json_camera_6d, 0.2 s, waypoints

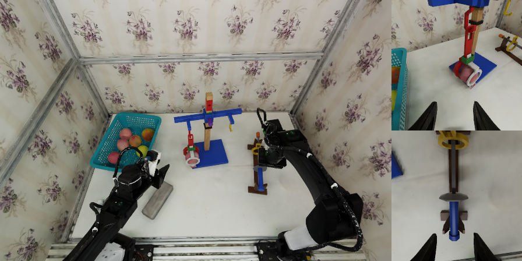R 299 142 847, 6 46 88, 99 10 -12, 44. L -136 138 813, 47 -42 78, 87 38 -32, 45. Camera 923, -1 -63 -78
{"right": {"position": [0.299, 0.142, 0.847], "rotation": [0.144, -0.880, 0.452, 0.988, 0.100, -0.119], "gripper": 0.044}, "left": {"position": [-0.136, 0.138, 0.813], "rotation": [0.156, -0.825, -0.543, 0.869, 0.376, -0.321], "gripper": 0.045}}

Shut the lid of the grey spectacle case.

{"right": {"position": [0.297, 0.142, 0.842], "rotation": [0.145, -0.880, 0.452, 0.988, 0.106, -0.109], "gripper": 0.044}, "left": {"position": [-0.136, 0.138, 0.813], "rotation": [0.157, -0.825, -0.543, 0.869, 0.377, -0.320], "gripper": 0.044}}
